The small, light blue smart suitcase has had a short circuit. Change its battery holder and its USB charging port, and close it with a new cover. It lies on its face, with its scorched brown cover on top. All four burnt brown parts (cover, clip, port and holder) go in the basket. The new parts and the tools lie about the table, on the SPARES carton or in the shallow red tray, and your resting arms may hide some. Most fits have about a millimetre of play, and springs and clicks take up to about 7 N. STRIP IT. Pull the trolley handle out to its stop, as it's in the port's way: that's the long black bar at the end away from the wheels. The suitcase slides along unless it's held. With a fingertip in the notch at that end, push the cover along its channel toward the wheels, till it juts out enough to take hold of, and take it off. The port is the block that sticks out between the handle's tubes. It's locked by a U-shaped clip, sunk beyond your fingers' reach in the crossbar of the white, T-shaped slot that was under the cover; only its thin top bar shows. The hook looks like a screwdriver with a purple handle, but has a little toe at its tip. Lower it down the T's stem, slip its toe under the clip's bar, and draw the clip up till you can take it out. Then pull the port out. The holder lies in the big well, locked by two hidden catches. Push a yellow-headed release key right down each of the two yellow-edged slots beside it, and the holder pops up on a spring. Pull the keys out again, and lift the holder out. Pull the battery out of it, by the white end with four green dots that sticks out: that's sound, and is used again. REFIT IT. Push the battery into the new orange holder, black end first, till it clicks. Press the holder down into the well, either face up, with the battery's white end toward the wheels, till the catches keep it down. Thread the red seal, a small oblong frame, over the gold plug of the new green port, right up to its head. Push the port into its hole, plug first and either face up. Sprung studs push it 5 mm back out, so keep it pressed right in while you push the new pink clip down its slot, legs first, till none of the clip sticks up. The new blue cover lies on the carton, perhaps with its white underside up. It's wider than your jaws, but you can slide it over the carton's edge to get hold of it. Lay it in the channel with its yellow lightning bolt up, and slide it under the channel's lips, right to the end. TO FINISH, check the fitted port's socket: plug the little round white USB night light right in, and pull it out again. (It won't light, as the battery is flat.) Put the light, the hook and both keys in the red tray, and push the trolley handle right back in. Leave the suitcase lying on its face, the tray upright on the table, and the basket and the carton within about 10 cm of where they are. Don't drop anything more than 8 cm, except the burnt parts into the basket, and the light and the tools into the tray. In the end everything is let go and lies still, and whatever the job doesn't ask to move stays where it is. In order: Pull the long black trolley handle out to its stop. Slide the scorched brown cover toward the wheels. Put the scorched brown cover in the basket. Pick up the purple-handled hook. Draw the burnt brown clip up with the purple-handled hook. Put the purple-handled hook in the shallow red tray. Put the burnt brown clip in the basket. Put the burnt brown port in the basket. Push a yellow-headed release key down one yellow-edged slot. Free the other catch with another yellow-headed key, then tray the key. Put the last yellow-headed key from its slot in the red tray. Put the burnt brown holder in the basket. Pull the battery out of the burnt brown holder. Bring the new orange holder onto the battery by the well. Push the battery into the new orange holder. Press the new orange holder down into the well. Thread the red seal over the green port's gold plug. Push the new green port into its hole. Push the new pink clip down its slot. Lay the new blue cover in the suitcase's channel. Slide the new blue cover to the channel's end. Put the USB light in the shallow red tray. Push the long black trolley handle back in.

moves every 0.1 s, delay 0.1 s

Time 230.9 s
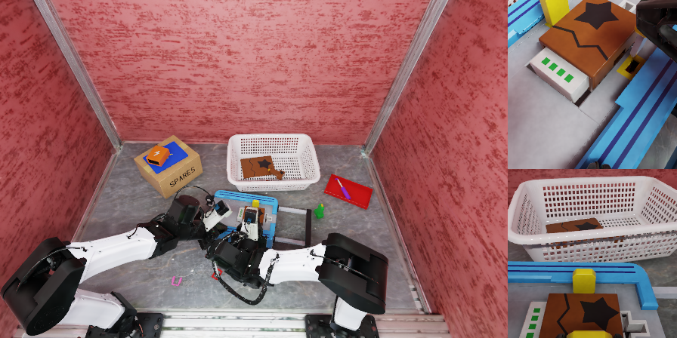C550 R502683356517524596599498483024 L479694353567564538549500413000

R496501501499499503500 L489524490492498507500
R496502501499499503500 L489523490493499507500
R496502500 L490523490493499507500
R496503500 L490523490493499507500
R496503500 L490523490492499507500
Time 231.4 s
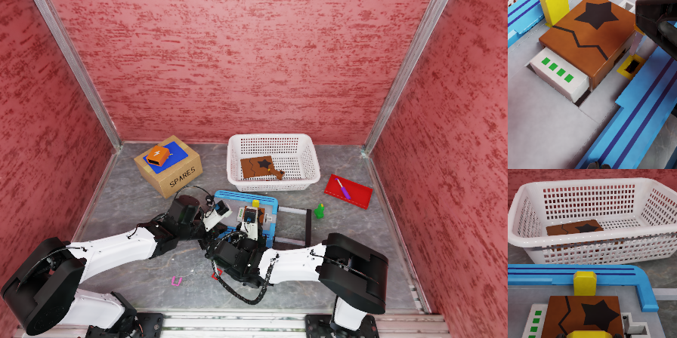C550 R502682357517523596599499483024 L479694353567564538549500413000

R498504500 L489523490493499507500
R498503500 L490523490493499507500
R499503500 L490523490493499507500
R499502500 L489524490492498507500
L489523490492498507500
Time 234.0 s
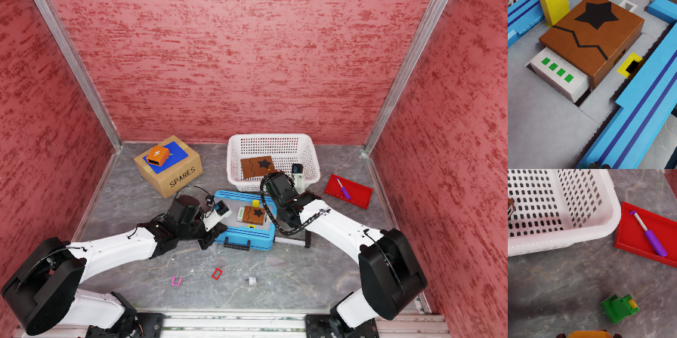C550 R547680378539564566592471474023 L479694353567564538549500413000

R534518511478497499490 L490524490493499507500
R533518511478498501490 L490523490493499507500
R533517511479498502490 L489524490492498507500
R533517510480498504490 L489524490492499507500
R534518510480497505490 L489523490493499508500
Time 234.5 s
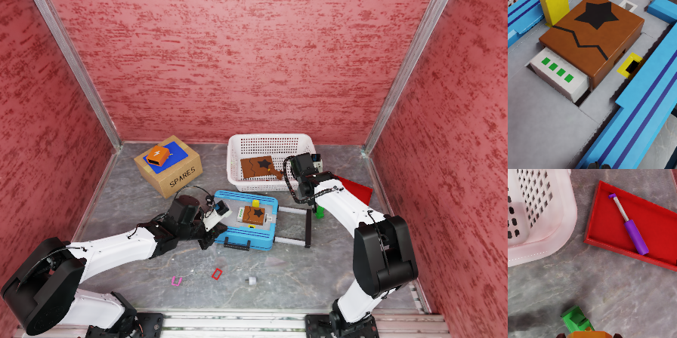C550 R562685386540578549592468476023 L479694353567564538549500413000

R521515504485496504490 L490523490493499507500
R520516504485496506490 L490523490493499507500
R522517505485497507490 L490523491493498507500
R528518511484498509490 L490523490493498507500
R523515505487499506490 L489523490493499507500
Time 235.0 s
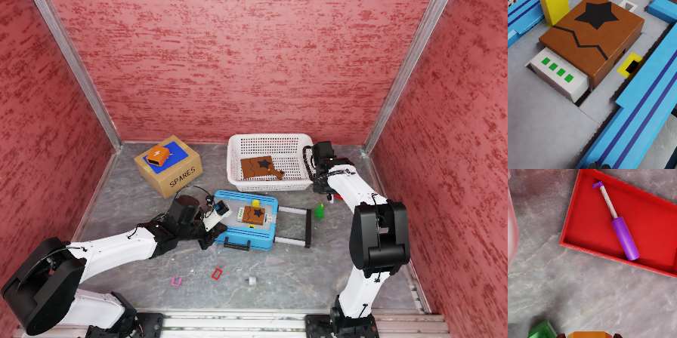C550 R575690392535587536593472478023 L479694353567564538549500413000

R521517502487498508490 L489523490493499507500
R521517503487498510490 L489523490493499508500
R527519509486498512490 L490523490492499507500
R522516504489499509490 L490523490493498507500
R521518500489499510490 L490523491493498507500
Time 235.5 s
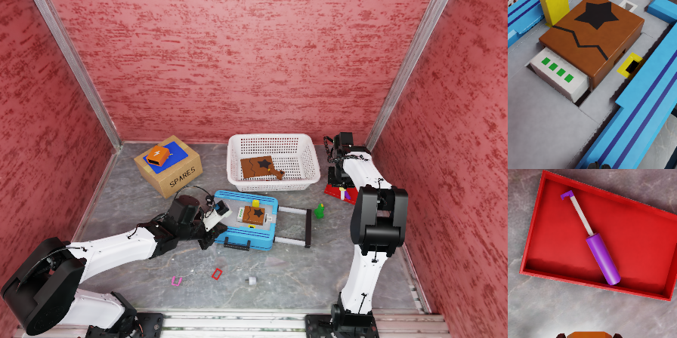C550 R589695398527593526595479476023 L479694353567564538549500413000

R519518501489498512490 L490523491493499507500
R524520509489498514490 L489523490493499507500
R519517503490499511490 L489523490493499507500
R520520499490499513490 L490523490493499507500
R517520498490499515490 L490523490492498507500
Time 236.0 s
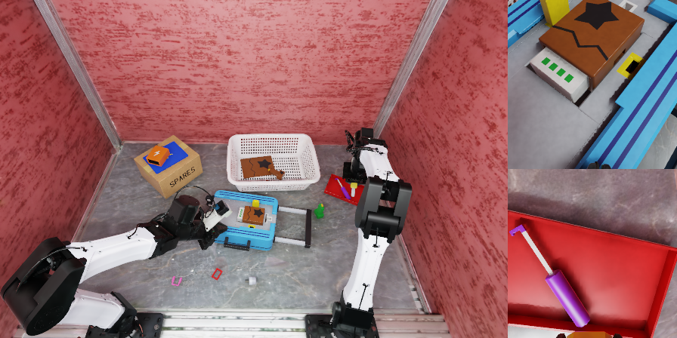C550 R600699403518597518596488474023 L479694353567564538549500413000

R517520504492499515490 L489524490492498507500
R517526501492499514490 L489524490493499507500
R515529495492499514490 L490523490493499507500
R504528493493498511490 L489524490493499508500
R495526492494497509490 L489523490492499507500
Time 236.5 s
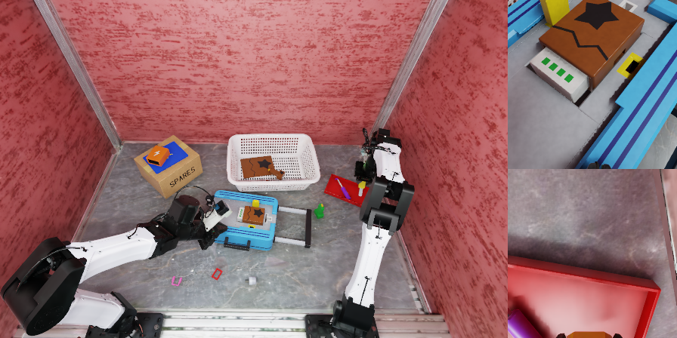C550 R611707408506599516596499471023 L479694353567564538549500413000

R490518491495497507490 L490523490492499507500
R489512492495497505490 L490523491493498507500
R490512492495497505519 L490522491493499507500
R491512491495497504519 L490523491493499507500
R491511491495497504513 L490523490493499507500
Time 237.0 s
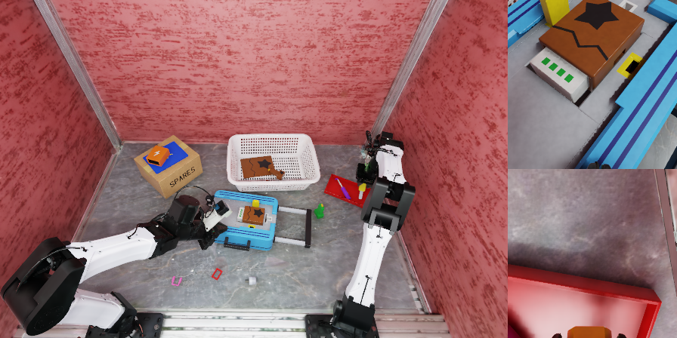C550 R611709408504599515596501471041 L479694353567564538549500413000

R491511491495497504500 L490523491493498507500
R492510492495497504500 L490523490493498507500
R493510493496498503500 L489523490493499507500
R491493493497499502500 L489524490493499508500
R489474494 L490524490493499508500
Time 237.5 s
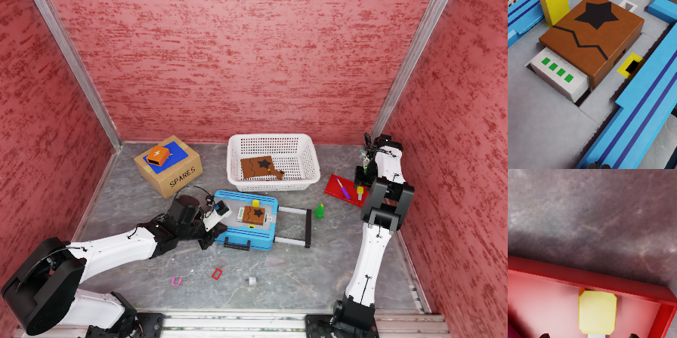C550 R609712405500599510596503473041 L479694353567564538549500413000

R473459491501499499500 L490523490493498507500
R460448489504499498500 L490523491493498507500
R454445488506500498500 L490523490493499507500
R457444492508501497500 L489523490493499507500
R465451495509502497500 L489523490493499507500
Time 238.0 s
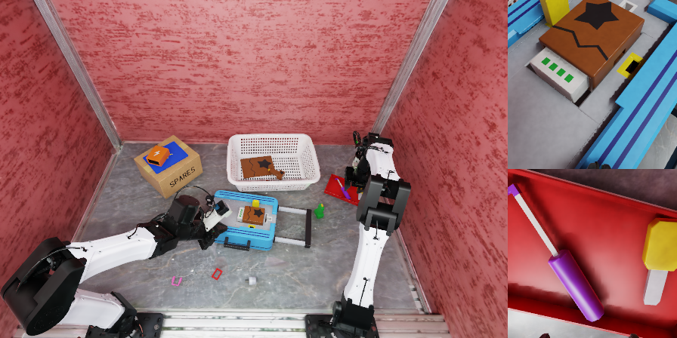C550 R592702399497600506598504479041 L479694353567564538549500413000

R469460493507503497507 L489523490493499507500
R469464492506504497507 L490524490492498507500
R468462494507504497500 L490523490492498507500
R467461492507503497500 L489524490492499507500
R466461490507503497500 L489523490493499507500
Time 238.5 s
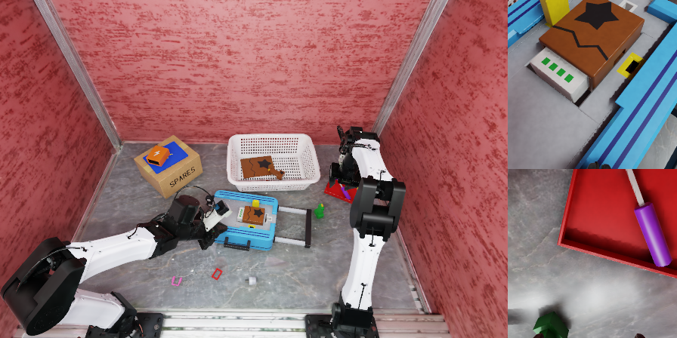C550 R577694396497600508598505480047 L479694353567564538549500413000

R467463488507504497500 L490523490493499507500
R466466487506504497500 L490523490493499507500
R466469487506504497500 L489523490493498507500
R467471487506504496500 L489524490492499507500
R466474487506504497500 L489523490493499508500
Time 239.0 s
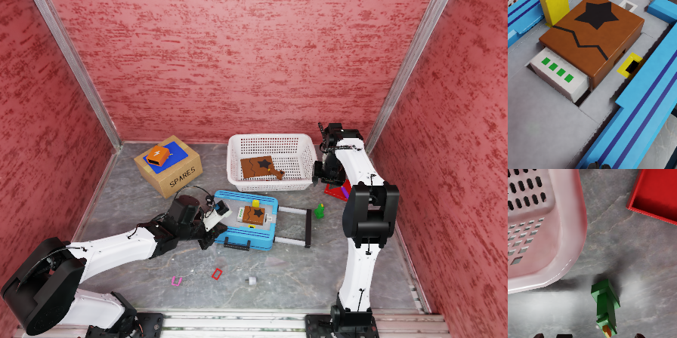C550 R560687391497599510598504483047 L479694353567564538549500413000

R466475487506505497500 L489523490493499508500
R466477487506505497500 L490523490493499507500
R466479487506505497500 L490522491493498507500
R466481487506505497500 L490523491493498507500
R467483488507505498500 L490523491493499507500
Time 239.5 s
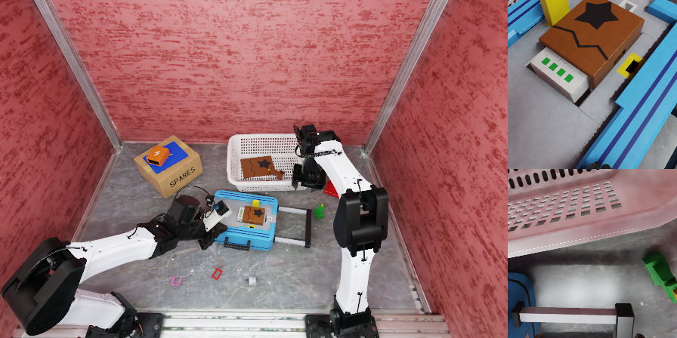C550 R542685385498599510599503485047 L479694353567564538549500413000

R467485488507505498500 L490523491493499507500
R467486489508505498500 L490523490493499507500
R466486492509505498500 L489523490493499507500
R465487494509505499500 L489523490492499507500
R464488495509505499500 L489523490492499507500
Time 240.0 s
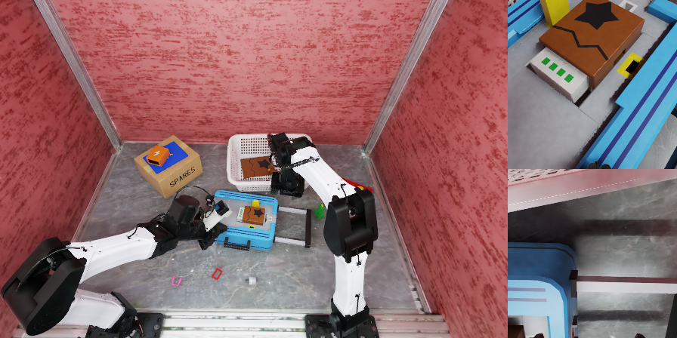C550 R525686377500600509599501486047 L479694353567564538549500413000

R466490496509505500500 L490523490493499507500
R469491498509505500500 L491523490493499507500
R473493502508506500500 L490523490493499507500
R479494504508506499500 L490523490493498507500
R483494507507506499500 L489523490493498507500
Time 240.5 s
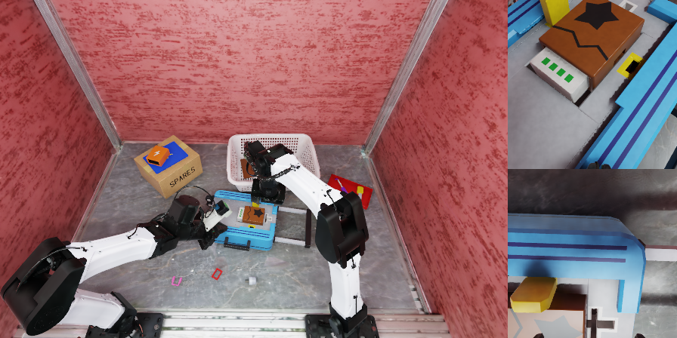C550 R511687371500599511599501487047 L479694353567564538549500413000

R489492509508505500500 L489523490493499507500
R491491510508504500500 L489523490493499508500
R492491510508504500500 L489524490493499508500
R491491509507503500500 L490523490493498507500
R490491509507503500500 L490523491493498507500
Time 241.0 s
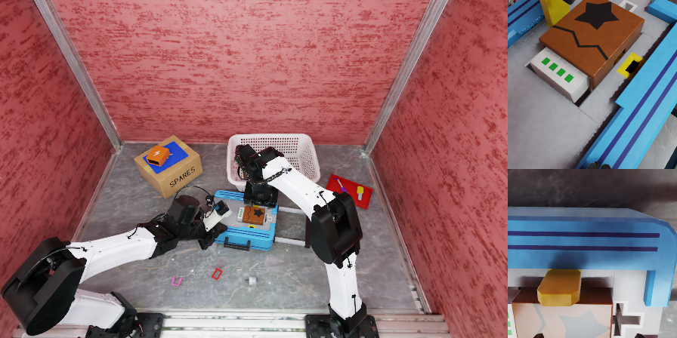C550 R507688370501599512599501486047 L479694353567564538549500413000

R490491510507503500500 L490523491493499507500
R491491509507503500500 L489523490493499508500
R493491509507503500500 L489523490493499507500
R496491509507503500500 L490523490493499507500
R499490511507503500500 L490523491493498507500
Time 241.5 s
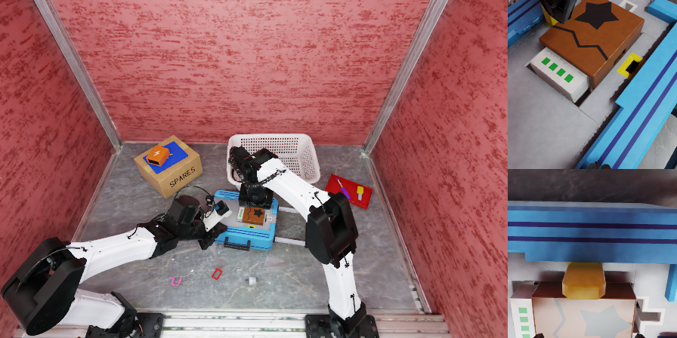C550 R504688369501599512599501486047 L479694353567564538549500413000

R500490512507503500500 L490523490493498507500
R500490512507503500500 L489523490493499507500
R500490512507503500500 L489523490493499507500
R499491510506503500500 L490523490493499507500
R499493507504502500500 L489524490492498507500
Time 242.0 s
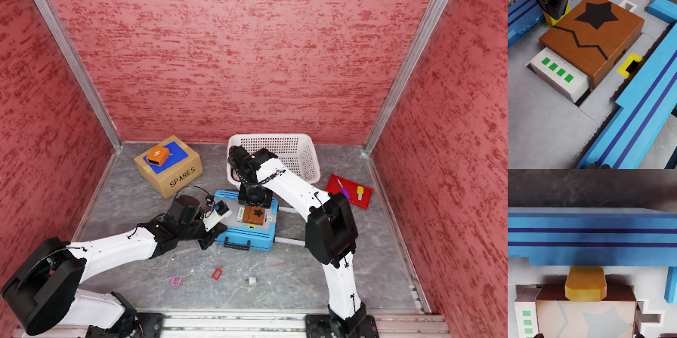C550 R504687371502599516599501484047 L479694353567564538549500413000

R500496504 L489523490492498507500
R500498501 L489523490493499508500
L490523490493499507500
L490523491493499507500
L490523491493498507500
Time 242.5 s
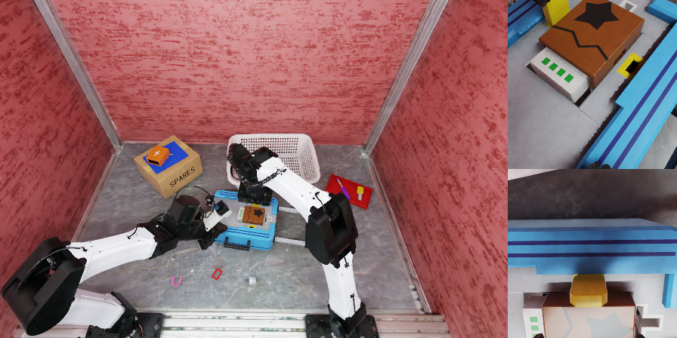C550 R504686372502598518598501483047 L479694353567564538549500413000

R501505505 L490523490493499507500
R501510511500499501500 L489523490493499507500
R502512514 L489524490493499508500
R501515512 L489524490492499507500
R502515509 L489523490492498507500
R501514506 L490523490493498507500
R502516503 L490523490493499507500
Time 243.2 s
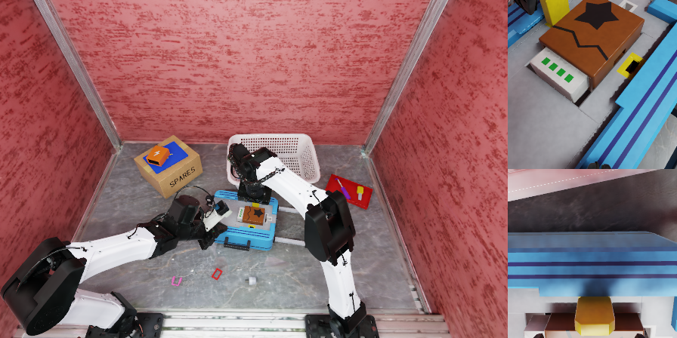C550 R503688376501598520599502483047 L479694353567564538549500413000

R503515501 L490523491493499507500
R504517501497499500500 L489524490493499508500
R504517501497499500500 L489523490493499507500
R505517501497499500500 L489523490492498507500
R504514500497499500500 L490523490493498507500
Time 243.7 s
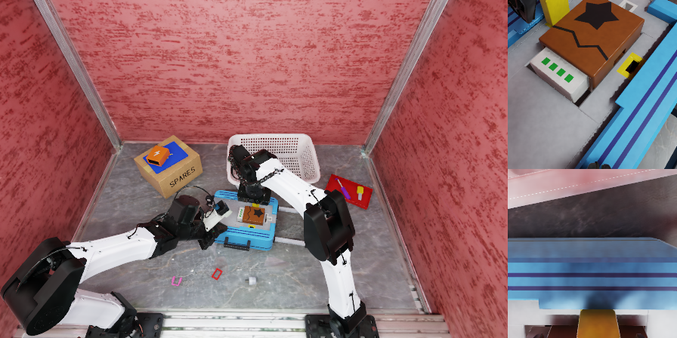C550 R503691377501598520599503483047 L479694353567564538549500413000

R503512499497499500500 L490523490493499507500
R503510498497499500500 L490523490493499507500
R503510497497499500500 L489523490493499507500
R504510497497499500500 L489524490492499508500
R504510497496499499500 L489524490492499507500
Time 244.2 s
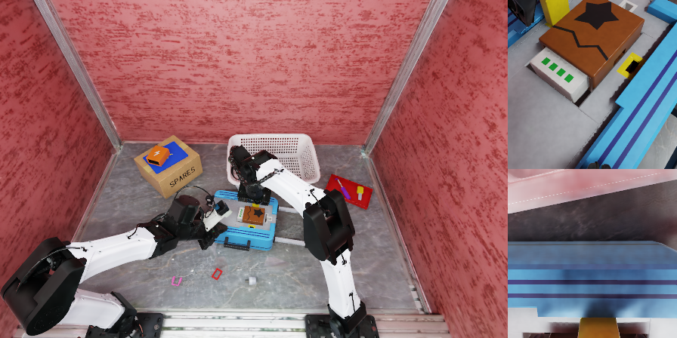C550 R503692377501598520599503483047 L479694353567564538549500413000

R503507498497499500500 L490523490493498507500
R501504499 L490522491493499507500
L490523491493499507500
L490523490493499507500
L490523490493498507500
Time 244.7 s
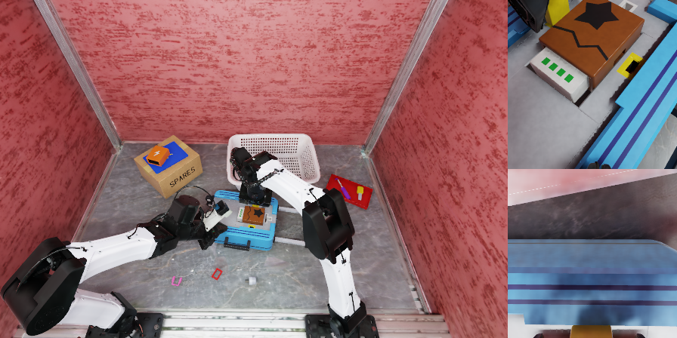C550 R504694377500598518599502484047 L479694353567564538549500413000

R500500499500500500465 L489523490493498507500
R500500499500500500465 L489524490493499508500
R500500500500500500480 L489524490493499508500
R500500500500500500489 L489523490493499507500
R500500500500500500489 L490523490493498507500
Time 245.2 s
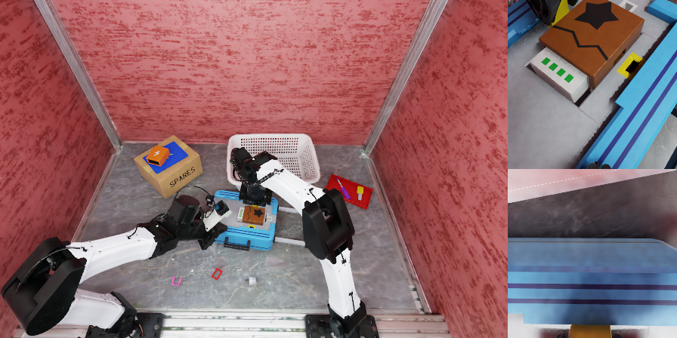C550 R504694376500598517599502484023 L479694353567564538549500413000

R500499500500500500489 L490523490493498507500
L489523490493499507500
L489524490493499508500
L489523490493499507500
L489523490492498507500
L490523490493499507500
L490523490493499507500
L490523490493499507500
L490523490493499507500
R500493500 L489523490493499507500
R500487500 L489524490492499507500
R500480501 L489523490492499507500
R500475500 L490523490492498507500
R500473500 L490523490493499507500
R500475500 L490523491493499507500
R500483499 L490523491493499507500
R501491498 L490523490493499507500
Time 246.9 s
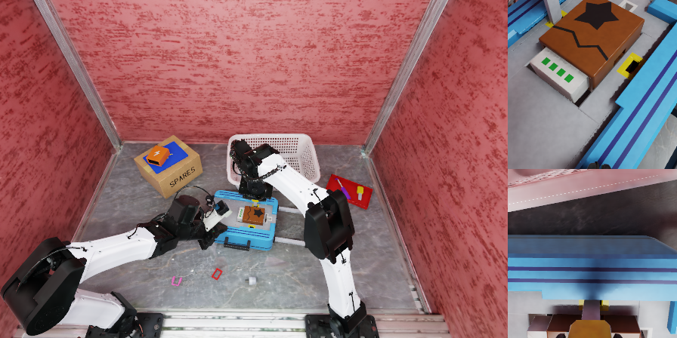C550 R503685378499598519599504484023 L479694353567564538549500413000

R502499496 L490523490493498507500
R502500496 L490523490493498507500
R502500497 L489524490492499508500
R501500498 L489523490493499508500
R501499498 L490523490493499507500
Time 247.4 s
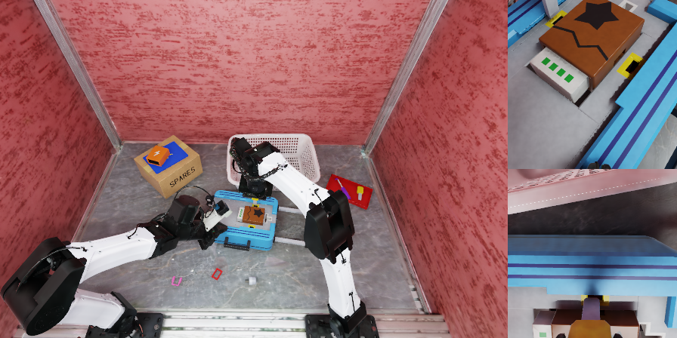C550 R504685377500598518599503484023 L479694353567564538549500413000

L490522491493498507500
L490523491493498507500
L490523491493499507500
L490523490493499507500
L490523490493499507500
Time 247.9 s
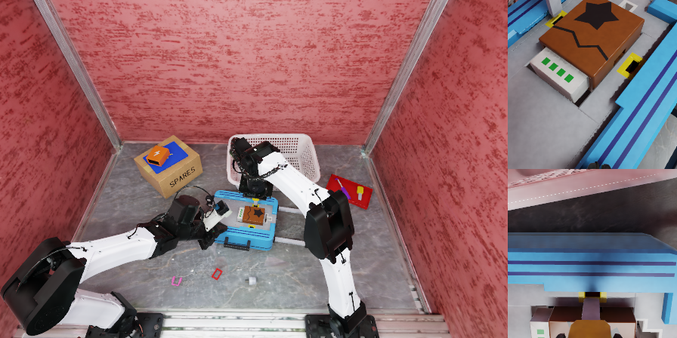C550 R504685377500598518599503484023 L479694353567564538549500413000

L489523490493499507500
R500489500 L489523490492499507500
R500477500 L489523489492499507500
R500462501508500502490 L495511494496499504500
R502454498513500504490 L501499500500500500500
R511456498519501504490 L500492500
R517452502525501506490 L499486499
